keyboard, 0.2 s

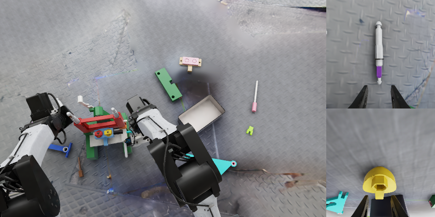R -3 825 206, 25 97 7, -27 0 96, 34. L -378 815 276, -17 88 44, 77 -16 61, 36. Camera 875, 0 93 36, 100 0 0

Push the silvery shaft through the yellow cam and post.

R> d2 f6 w1 x1
